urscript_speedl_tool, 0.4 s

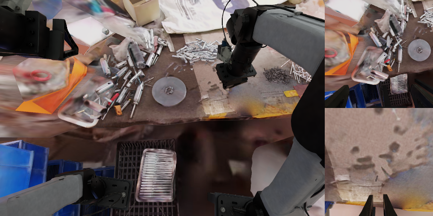R 196 492 302, 1 100 -3, 98 0 20, 16. L -244 244 255, 6 88 47, 99 1 -13, 92. Camera 545, -5 91 41, 100 6 0

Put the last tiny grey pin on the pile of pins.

speedl(in_tool([-0.002, -0.011, 0.026, -0.02, 0.00, 0.05]), a=5) # right
rq_move(208) # right
speedl(in_tool([0.000, 0.000, 0.000, 0.00, 0.00, 0.00]), a=5) # left
rq_move(0) # left
